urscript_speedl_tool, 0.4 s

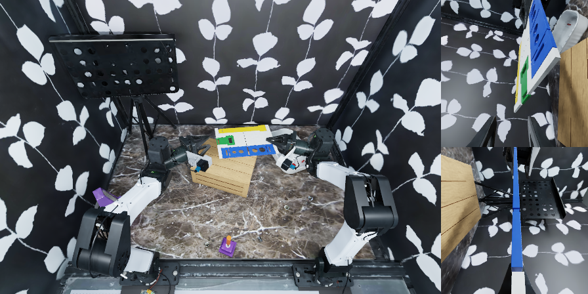R 196 614 531, -96 -1 29, 2 -100 2, 4. L -48 591 499, 82 5 57, 9 97 -22, 34. Camera 871, 1 78 63, 100 -1 0

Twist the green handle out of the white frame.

speedl(in_tool([0.000, 0.000, 0.000, 0.00, 0.00, 0.00]), a=5) # right
rq_move(255) # right
speedl(in_tool([-0.041, -0.013, 0.005, -0.20, 0.74, -0.47]), a=5) # left
rq_move(161) # left
